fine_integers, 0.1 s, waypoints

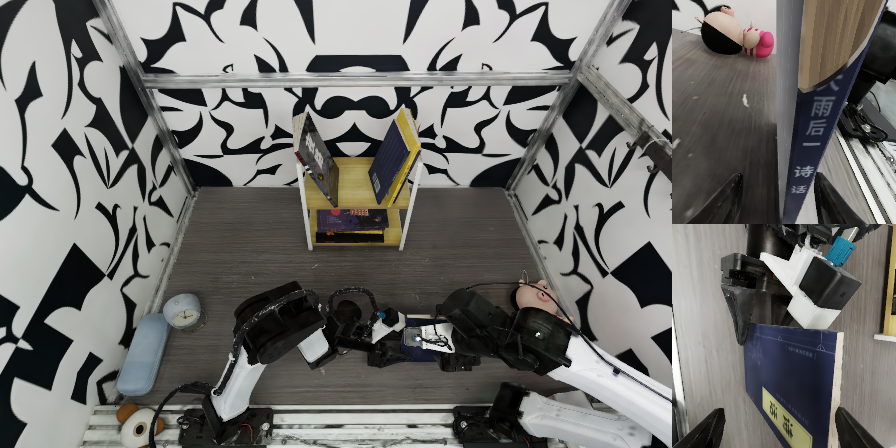R 141 -154 177, 38 27 -89, 92 -1 39, 77. L 159 -108 51, -12 -97 -22, -97 7 25, 49. Camera -120 67 891, 62 -1 -78, -1 -100 0
14108,-15361,17693,20503,21472,7200,7656,15905,-10795,5063,14067,-12354,8388,4938

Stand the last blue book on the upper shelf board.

13551,-15917,17151,20568,21689,6601,7564,16200,-11473,8531,12948,-12231,9423,4804
